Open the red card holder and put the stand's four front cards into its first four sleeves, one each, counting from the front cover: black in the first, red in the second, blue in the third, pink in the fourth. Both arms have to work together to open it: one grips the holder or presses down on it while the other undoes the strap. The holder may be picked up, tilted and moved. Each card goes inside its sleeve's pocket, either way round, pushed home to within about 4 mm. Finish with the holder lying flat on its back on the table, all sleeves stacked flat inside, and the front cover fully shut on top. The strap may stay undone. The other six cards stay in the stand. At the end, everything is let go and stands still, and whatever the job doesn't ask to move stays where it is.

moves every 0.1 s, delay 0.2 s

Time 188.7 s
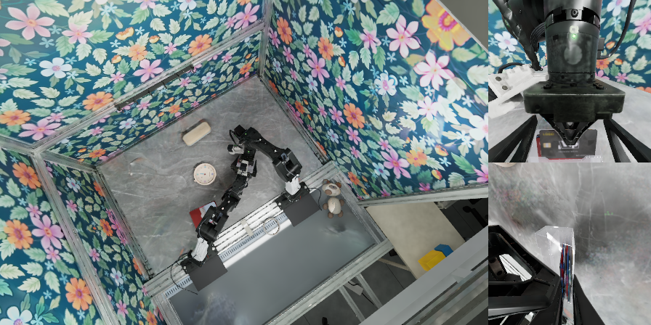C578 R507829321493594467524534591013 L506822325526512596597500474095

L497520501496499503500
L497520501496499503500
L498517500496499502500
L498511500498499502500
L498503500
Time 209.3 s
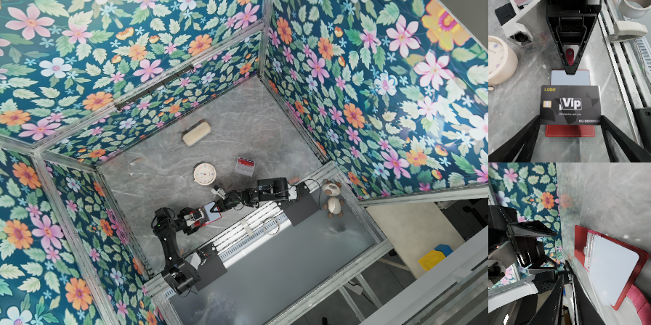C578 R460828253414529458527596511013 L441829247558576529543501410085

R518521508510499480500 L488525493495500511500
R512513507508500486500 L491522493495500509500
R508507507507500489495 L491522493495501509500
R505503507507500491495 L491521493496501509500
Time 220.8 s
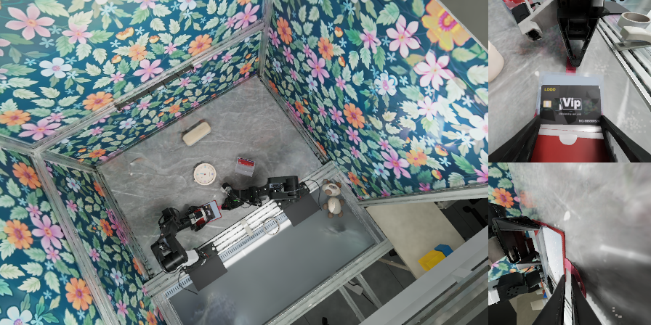C578 R472841257427558463554581522011 L448845251575555537544500410085

R482464496496499518500 L502497498
R485468496497499516500 L502497498
R487471496497499514500 L502497498
R488473496497499513500 L502498498
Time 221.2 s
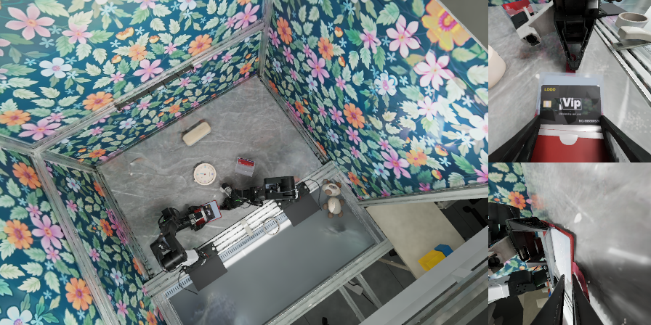C578 R470839257422550462547586518012 L448845251576554537542503409085

R490476497498499511500 L501499498
R492480498498499509500
R494484499499499507500
R495487499499499506500
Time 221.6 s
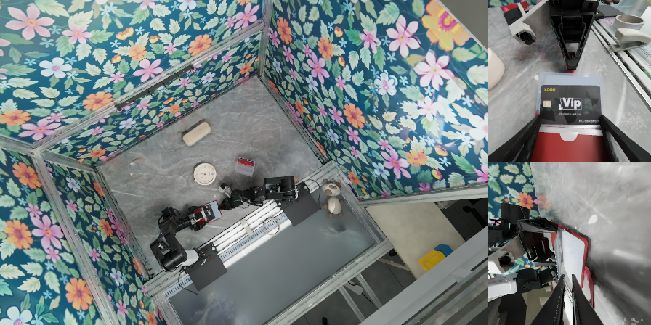C578 R469836257420545461542589517012 L448844250577553536541502409085

R497491500500500504500
R498494500
R499497501
hold
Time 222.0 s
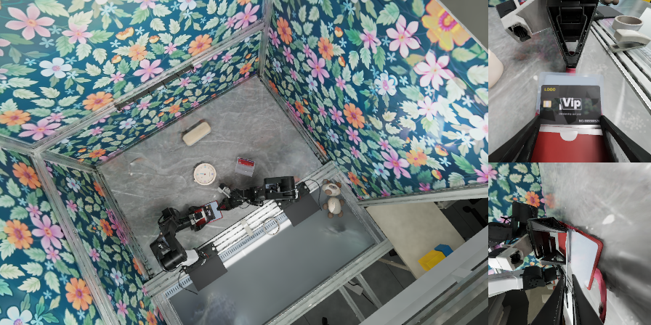C578 R468833256418540460537591516012 L449844250577553535541502409085

hold
R496501499
R493503498501500499500
R492503498
R489505498
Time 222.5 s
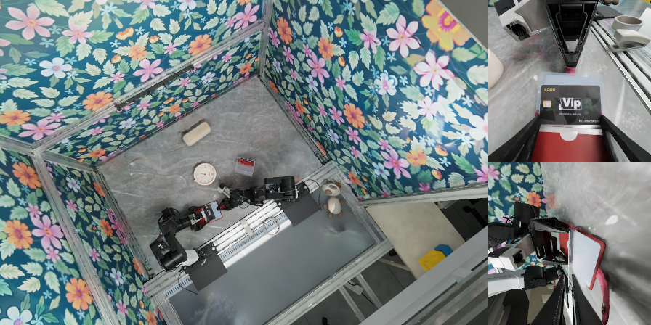C578 R468833256418540460536592516012 L449844250577553535541502409085

R489508497
R491511497501501497500
R491513496501501497500
R490512496501501497500
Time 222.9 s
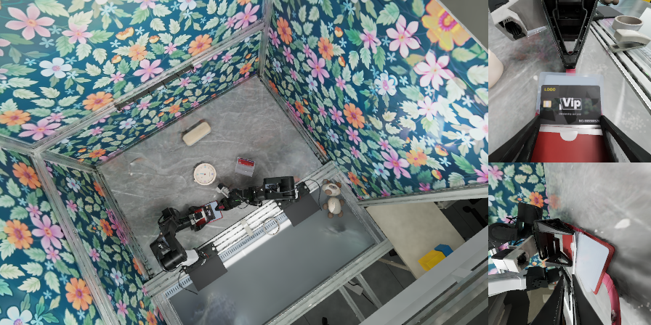C578 R465831256417538460535592516012 L449844250577553535541502409085

R490512497
R492510498
R494509499
R495509499
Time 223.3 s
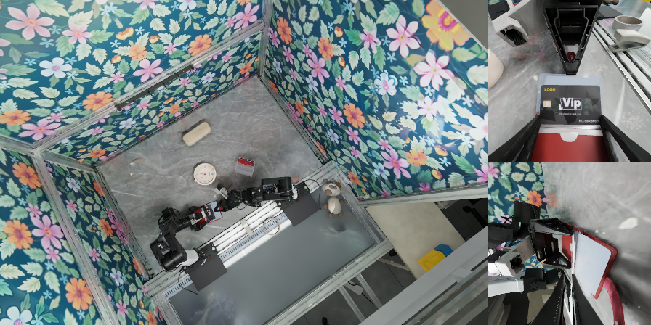C578 R464833255417539459535592517012 L449844250577553535541502409085

R495508499
R495508499
R496508499
R497508499
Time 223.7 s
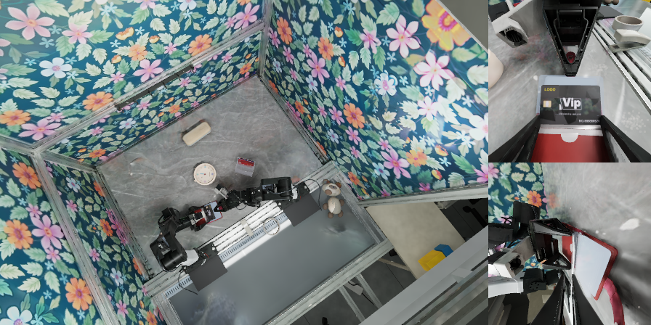C578 R463833255417539460536592517012 L449844250577553535541502409085

R499507499
R500506499
R501506500
R501506500
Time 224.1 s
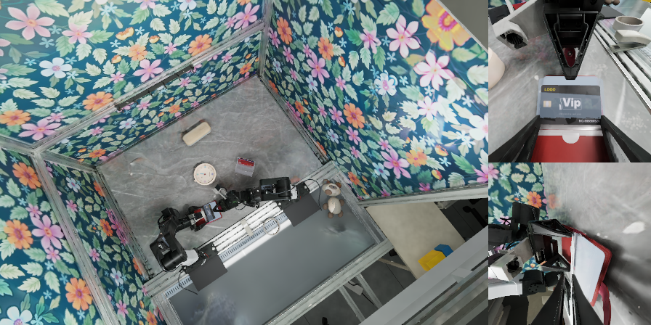C578 R462833254417539460536592517012 L448844250577553536541502409085

R501506500
R501506500
R501506500
R502506500
R502505500
R502506500
R502505500
R502506500500500498495
R502506500500500498495
R501504500500500498495
R501502499
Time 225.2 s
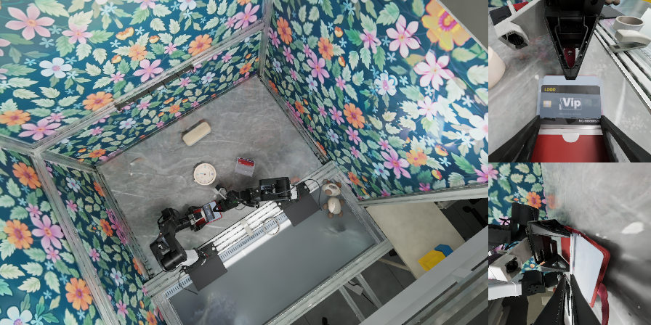C578 R462834255417540461536592517007 L448844250577553536542502409085

hold
hold
hold
hold
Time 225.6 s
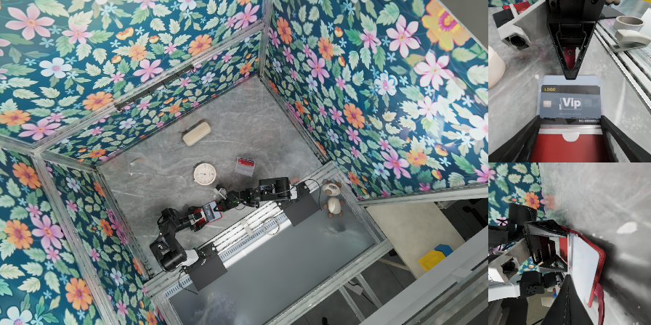C578 R462835255417541461537591517000 L448844250577553536542502409085

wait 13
R501500499500499500517
R501500499500499500517
R502501500500499499511
R504505501
R502506500
R501507500 L502500501
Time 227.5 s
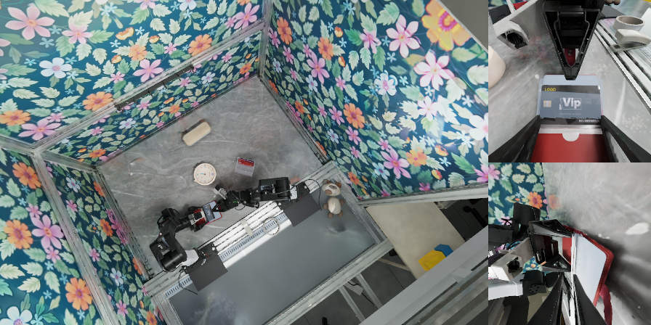C578 R462833254417539460535592516016 L448844250576553536542502409085

R499508499
R498508498
R497509498
R496509497 L502500501
R497509497 L503500501
R498508498 L504499502
R499508498 L506499502
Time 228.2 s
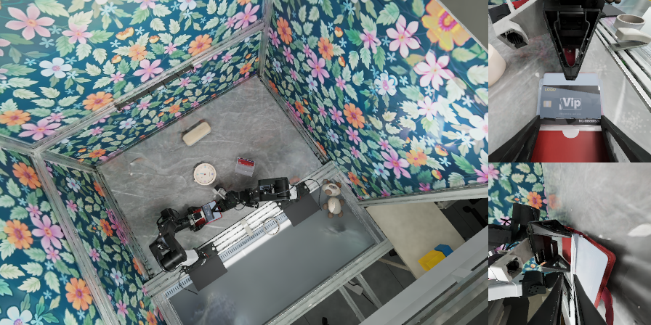C578 R461834254417539460535592516016 L447844250576554536542502409085

R501507498 L507498502
R501503499 L507496501501500497500
R501502498 L507495501501500496500
L504497500
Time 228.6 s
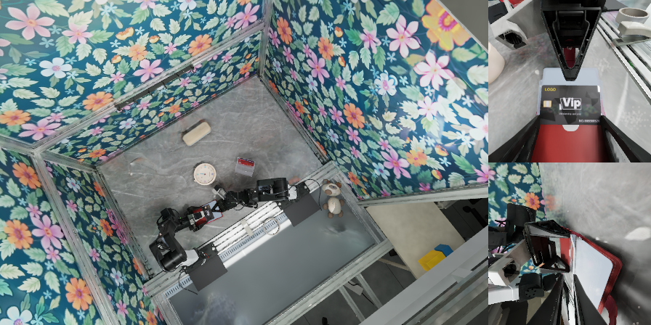C578 R460836254418541461537591517016 L447845250575556536541503409085

R500497502 L502499499
R500496502 L501500498
R500496502
R500497502
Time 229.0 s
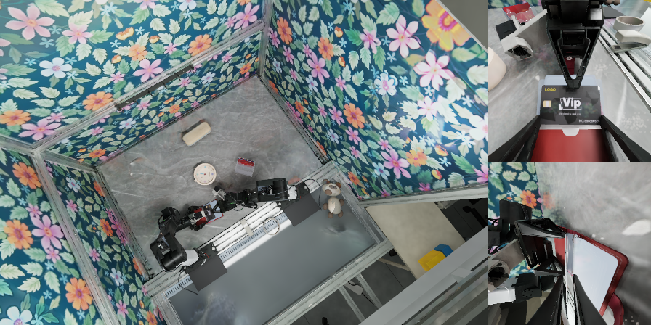C578 R460837253418542460539591517016 L448844251577553536541502409085

R500497501
R500496500
R500497500
R500497500
R500497500
R501498500
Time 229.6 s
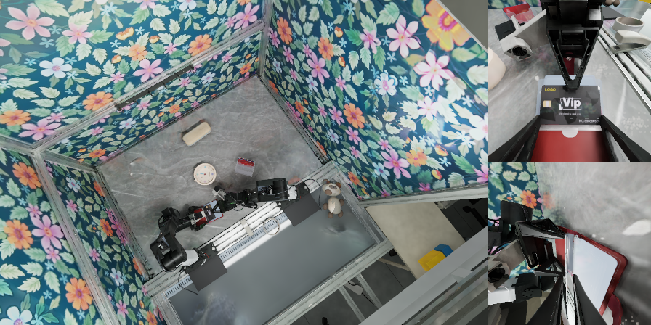C578 R460837253418542460538591517016 L449844250577553536542502409085

hold
hold
hold
hold
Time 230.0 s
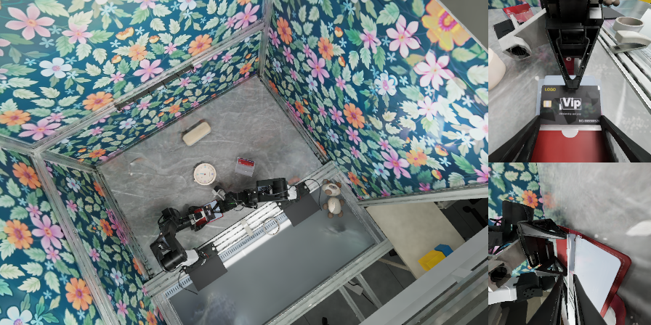C578 R460836253418541460538591517016 L449844250577553537542502409085

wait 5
R499498500500500501495
R500499500500500500495
R500499500500500500495
R500500500500500500495
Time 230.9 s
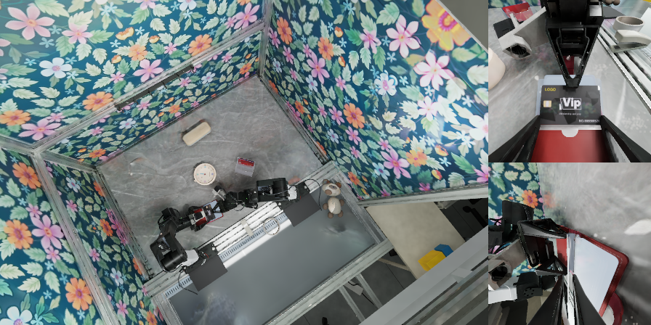C578 R461836253418541460538591517013 L448844250577553536542502409085

R500501500500500500495
R500502500500500500495
hold
hold
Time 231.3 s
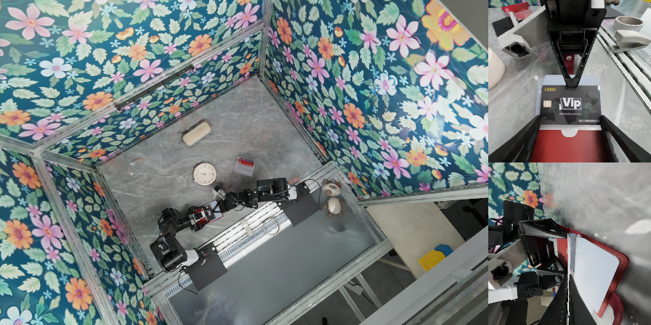C578 R461836253418541460537591517004 L449844250577553536541502409085

hold
R499501500500500500507
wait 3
L500500500500500501514
L500500500500500501511
L500500501500500500508
R500502500
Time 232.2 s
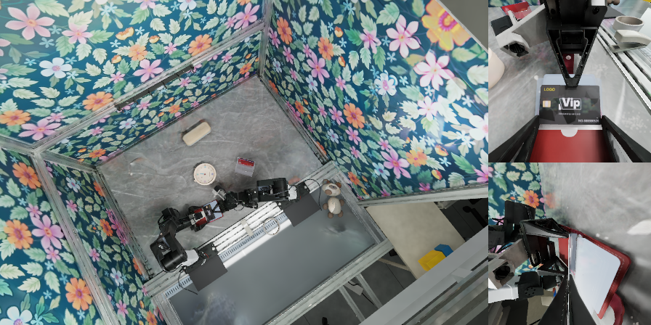C578 R460836253418540460537592517003 L448844250576554536541502409091

R500502500
R500502500
R500502500 L494489499
L488479495
R501501500 L490480497490490498495
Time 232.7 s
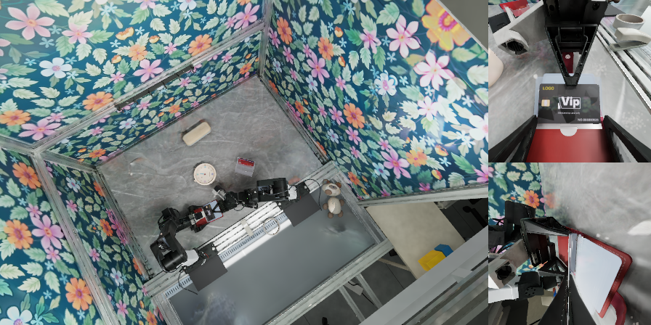C578 R460836253418540460537592517003 L448844250576554535541501409095

R502501501 L496485498479481497495
R504500501 L504493497469473494492
R505500502 L506499498462467492492
R506499502 L503503501459464492492
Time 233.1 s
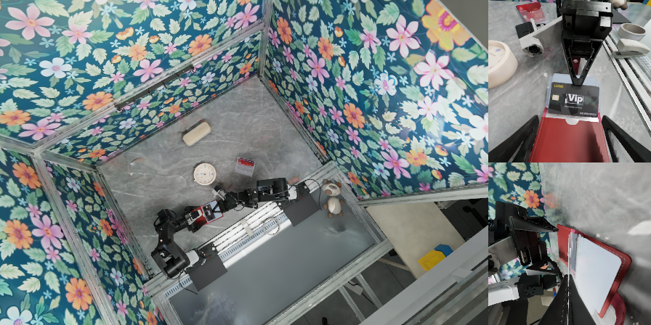C578 R460836253418540460537592517003 L446838250573556539551494414089

R507499503 L500503505459462493492
R507499503 L499504506459460493492
R507499502 L498504505459459494492
R507499502 L498504505459459494492
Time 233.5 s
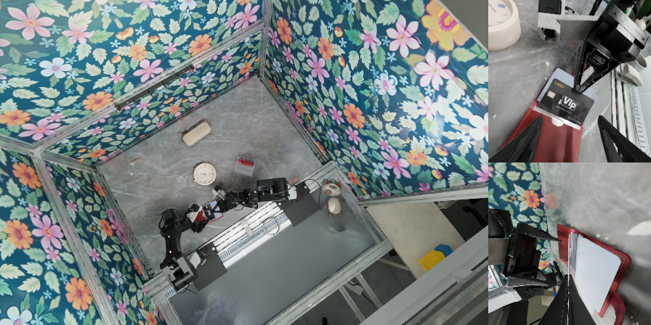C578 R461836253418540460536592517003 L448837250565566537572461442077

R507499502 L497504505459459495492
R505499502 L496502507460459496492
R503500501 L495499509461459497492
L494504508472469498492
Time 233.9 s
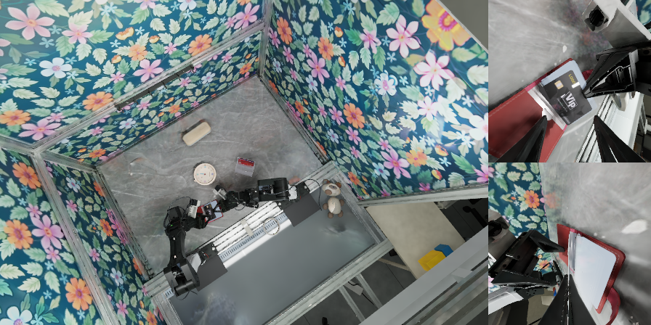C578 R462835254418540460537592517003 L450838250558576529581442491065

L495511506483480499492
L495516505491489501492
L497517506497494502492
L497514506500497503492
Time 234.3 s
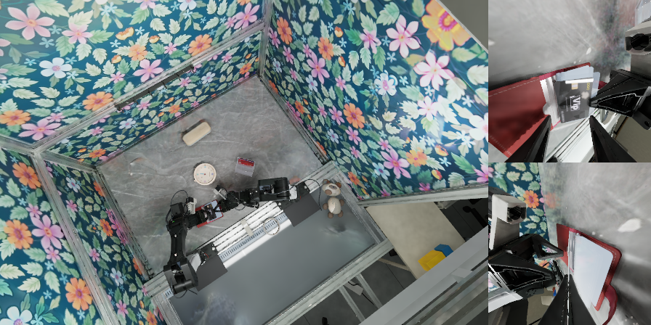C578 R462835254418541460537591517003 L450839251554581522576442529054

L496510506502499503492
L495505507503499503492
L496504507503500503492
L496504506502500502492
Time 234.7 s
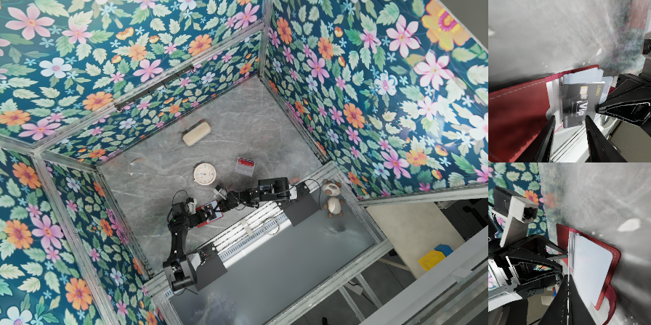C578 R462835254418541460537591517003 L450842251554582521575443534042

L496504505502500502492
L497503504502500502494
L498502503
L499501502
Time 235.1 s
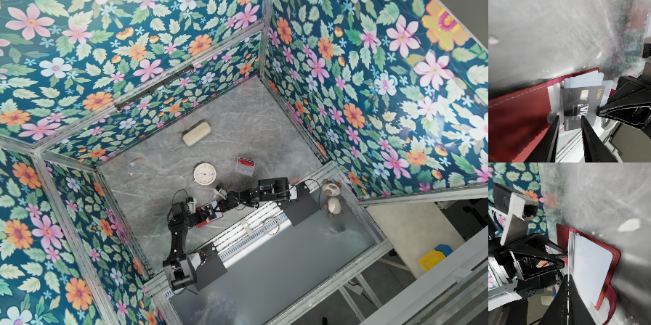C578 R462835254418541460537591517003 L450842252553582522575443533030

hold
hold
hold
hold
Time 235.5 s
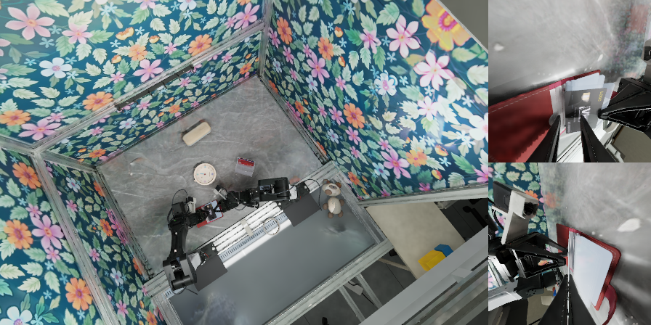C578 R462835254418541460537591517003 L449843253552582523576443533029

L503498500
L504498501
L506497502
L505496503
L504495504
L503495504
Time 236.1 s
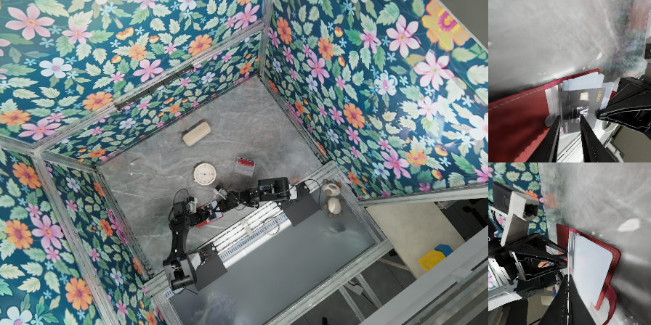C578 R462835254418541460537591517003 L451843252552583521576444533029

L503495504
L504494505
L504494505
L504494506
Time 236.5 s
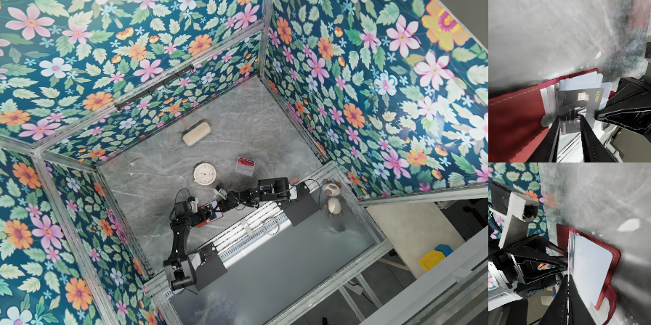C578 R462835254418541460537591517003 L452843253552583521576445534029

L503494505
L502494505
L502494505
L502494505
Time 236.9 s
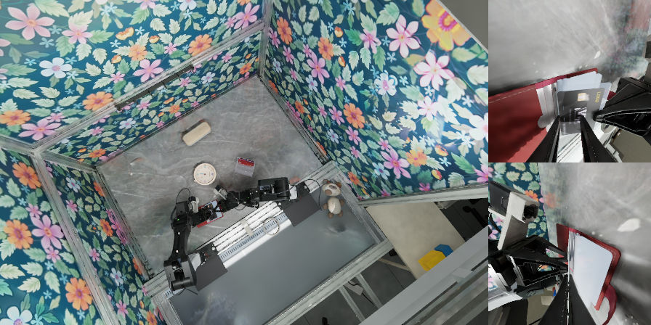C578 R462835254418541460537591517003 L453843253551583520576445534029

L502494505
L501494505
L501495504
L501496504
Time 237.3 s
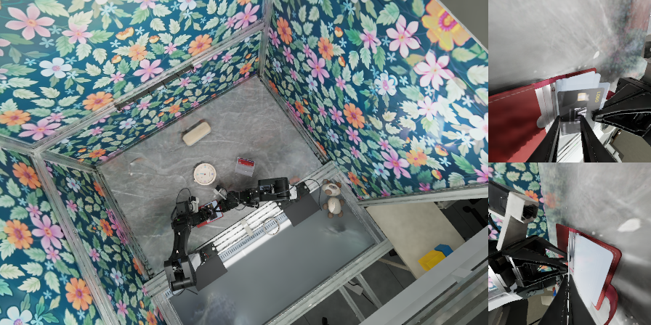C578 R462835254418541460537591517003 L453842253551583521576445534029

L501496504
L501497504
L501497503
L501497503
L501497503
L500498503
hold
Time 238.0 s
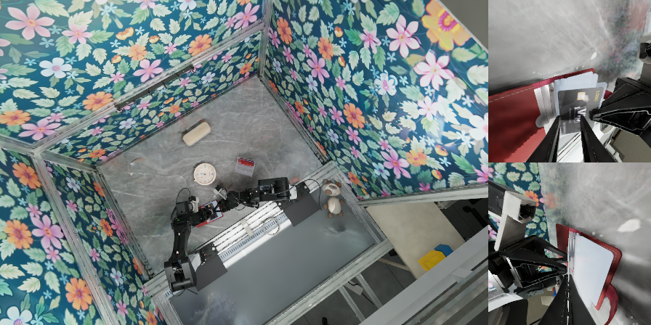C578 R462835254418541460537591517003 L453842254552583522576444533029

L499503497
L499504496
L499504496
L496497495
L494491494
L485484490
L476479487
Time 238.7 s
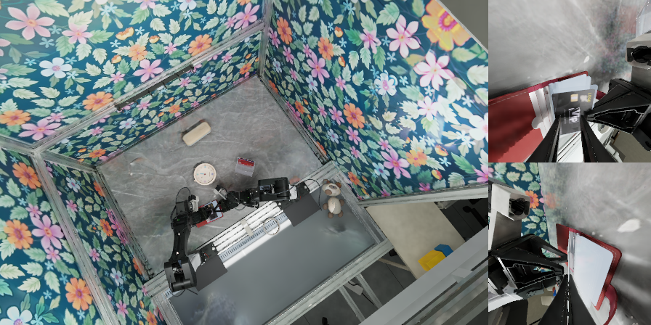C578 R462835254418541460537591517003 L453840255553582523575443532029

R500498500500500500514 L467482481501502497495
R500496500500500501512 L466487475502504491495
R500496499500500501507 L478493476501506490495
R497492498501500498513 L482494475502508487492
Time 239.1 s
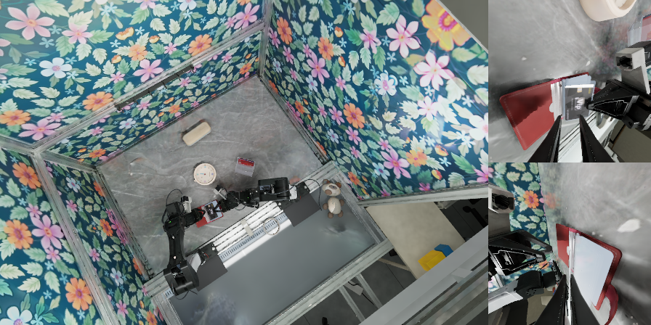C578 R462835254418541460537591517011 L443834253551582528574442535026

R494489497503500494513 L482490476505509486493
R492488498503501494508 L483490481505507487500
R487485495505500491513 L482489480506507486493
R487489493506500487513 L483487478507508485495
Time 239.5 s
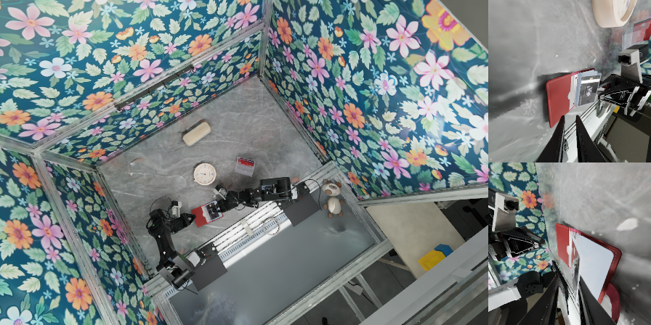C578 R462834254419543460540590517027 L432833248558576530568435534017

R491494494506500487507 L487487480505506486500
R490493494504500490500 L498489484503506489500
R491496494503500493500 L512490489502506492500
R485496491502499495500 L514492492500505492500
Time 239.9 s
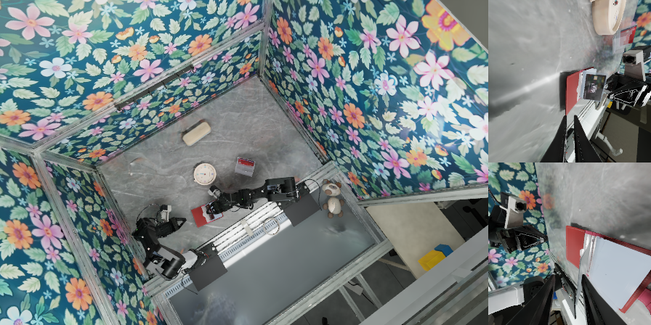C578 R456828252422550462546586520040 L422832244565568533562427528011

R478495488502499497500 L512493493499503493500
R475501486 L511494494498502493500
R477510487501500496500 L510495494498501493500
R482515490501500496500 L509496495498501494500
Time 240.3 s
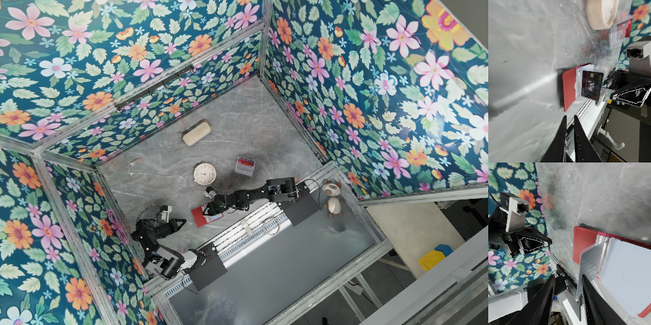C578 R451824250423552463548585522040 L423831243567567532562426524011

R488513493501501496500 L506497497498500495500
R488510494 L504498498499500497500
R489508494 L502499499
R488508494
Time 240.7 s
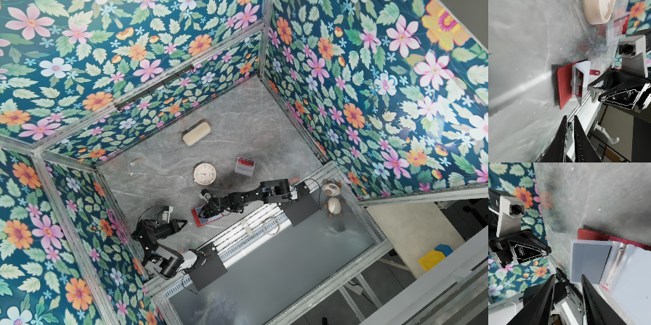C578 R446826247425554463549584523040 L425830242571564531559423524011

R489510494
R489509493
R489509493
R491508494
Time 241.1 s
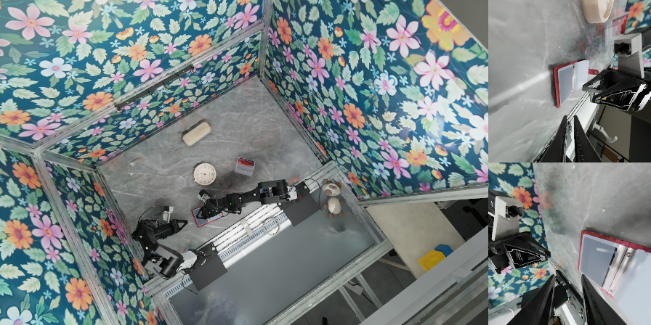C578 R443827246425555464550584523040 L425829242571563530558422524011

R494507495
R495506496
R496505496
R496505496
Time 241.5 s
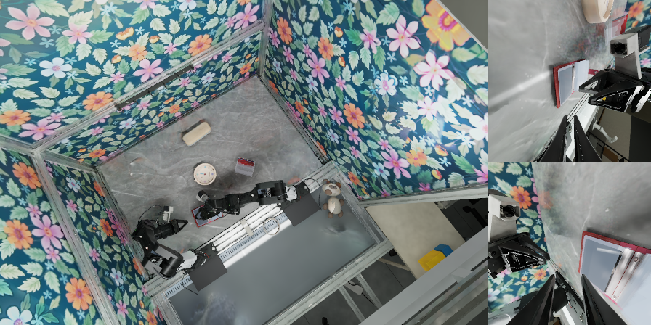C578 R441828246425555464550583523040 L425829242571563530558422524011

R496505496
R497504497
R499503498
hold
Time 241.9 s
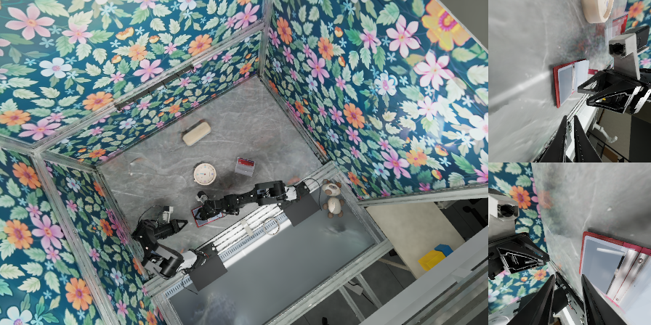C578 R440829245425555464550583523040 L425829242571563530558422524011

hold
hold
R510491505 L511500510504500504508
R521482509 L522500521509500507508
R527476512 L526498526512500510505
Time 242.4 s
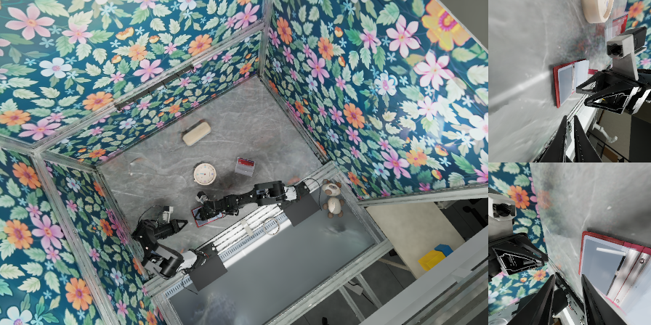C578 R440829244425556464551583523040 L426830242571563530558422524013

R532472522502496500500 L523496532515498512510
R530473530504492499500 L519496536516496512510
R532482536506489496500 L519498538516495511506
R537491535508486493500 L519496541517495511510
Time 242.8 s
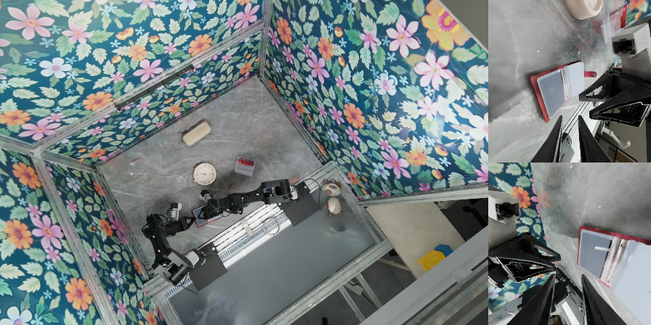C578 R446824248426557464552582523040 L436830246567566533566426515026

R542496530508483492500 L518495543518494511510
R543496527508482492500 L517493545519494511506
R543495528508481492495 L516492547520494511510
R542494527508481492495 L514492548520493512510
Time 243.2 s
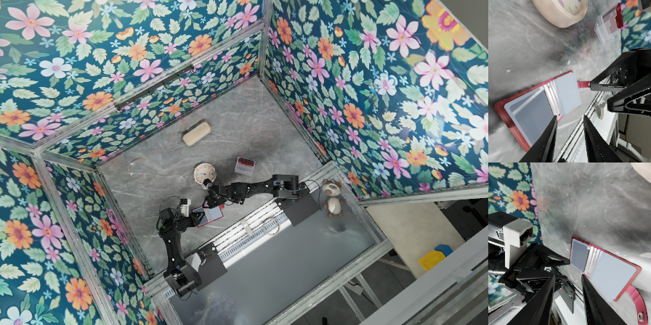C578 R453820261431563464554578533040 L447830253562568540573431505038

R540491526507481493500 L513490550521493514506
R539488526507480494500 L513488552522492514510
R540488526506480494500 L513484554524492515510
R540489525506480494500 L513483554525491514506
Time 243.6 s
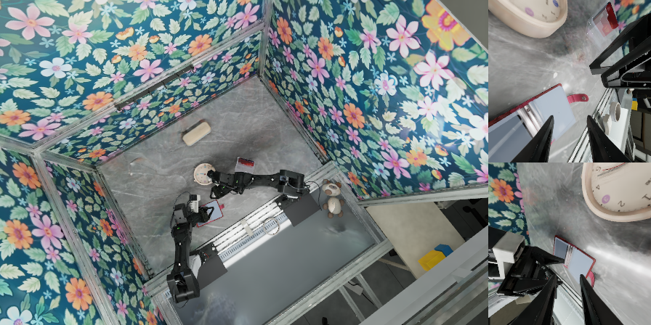C578 R462820273442572462556569546035 L457832261557568546578437496050

R542491525505480494495 L513482554525491513510
R543493524505480493495 L514482555525491513510
R543494523505481493500 L515479555526491512506
R543497523504481492500 L517476556528491512500
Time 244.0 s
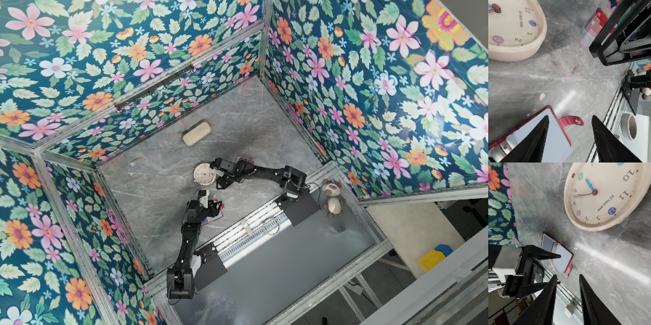C578 R471818285452579462553561559032 L466833269550569553585448488064

R543500523504481491500 L518470558530491511500
R542503523503482490500 L519465560531492510500
R543505524503482489500 L521460563532492509500
R544505525504482489500 L522457564533492509500
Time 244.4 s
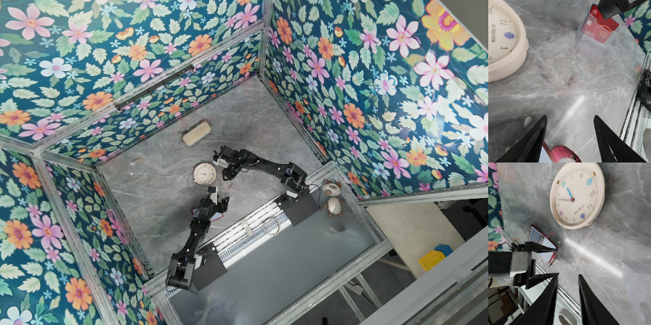C578 R479816297461584463547553571031 L474837276541569560591461482067

R544505525504483489500 L523457561532493508500
R544506525504483489500 L524457559532494508500
R544506525504483489500 L525457557532494508500
R543507525504483488500 L526457556532494508500
